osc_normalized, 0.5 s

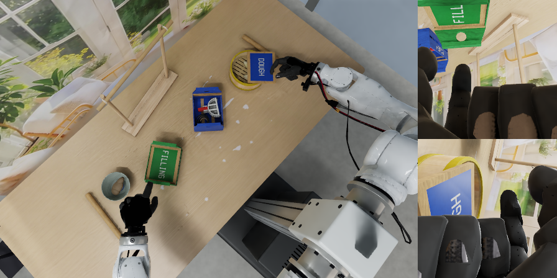R 391 -392 157, 46 85 25, -78 25 57, 17, tips -2 -138 175, 3 -175 180, 3 -140 115, 13 -136 104, 23 -130 90. L 421 249 208, -6 -59 -81, 92 -34 18, 22, tips -25 136 181, -24 178 184, -9 137 114, 2 136 103, 13 133 91. Camera 287 129 1130, 12 -16 -98, -75 -66 1

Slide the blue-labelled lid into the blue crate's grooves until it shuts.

[-0.078, -0.325, -0.079, 0.335, 0.323, -0.326, 0.58, 0.000, 0.000, 0.000, 0.000, 0.000, 0.000, 0.000, 0.000, 0.000, 0.000, 0.000, 0.000, 0.000, 0.000, 0.000, 0.000, 0.000, 0.000, 0.000, 0.000, 0.000, 0.49, 0.000, 0.000, 0.000, 0.000, 0.000, 0.000, 0.000, 0.000, 0.000, 0.000, 0.000, 0.000, 0.000, 0.000, 0.000]
